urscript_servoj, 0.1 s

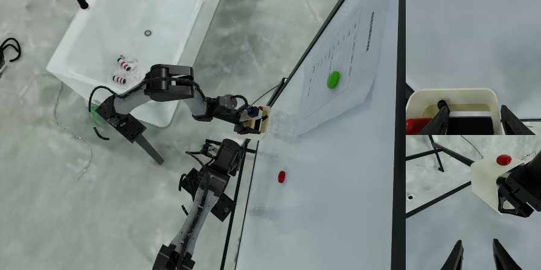R joints 14 23 9 -36 14 -100, 189 -225 1042, 67 -9 -74, 71 35 61, 38. L joints -48 137 60 59 14 4, 339 -212 1008, 43 -86 -28, -89 -45 1, 65. Camera -48 -246 1976, 21 18 -96, 64 -77 0
servoj([0.2376, 0.4020, 0.1638, -0.6229, 0.2454, -1.7479]) # right
rq_move(151) # right
servoj([-0.8403, 2.3844, 1.0528, 1.0321, 0.2501, 0.0660]) # left
rq_move(78) # left

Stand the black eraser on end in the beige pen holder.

rq_move(153) # right
servoj([-0.8349, 2.2130, 0.9982, 0.8951, 0.2547, 0.0709]) # left
rq_move(91) # left
